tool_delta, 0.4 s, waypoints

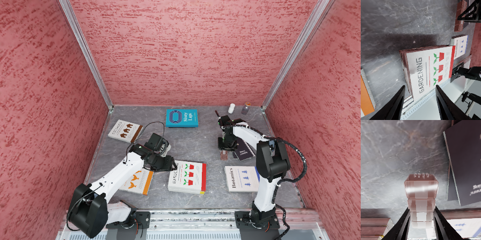R 267 875 485, 0 100 -1, 99 0 -12, 39. L -41 795 342, 52 85 7, 85 -51 -16, 57. Camera 925, 1 77 63, 100 -1 0

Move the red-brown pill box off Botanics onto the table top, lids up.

R505497532500501502488 L500500500500500500499
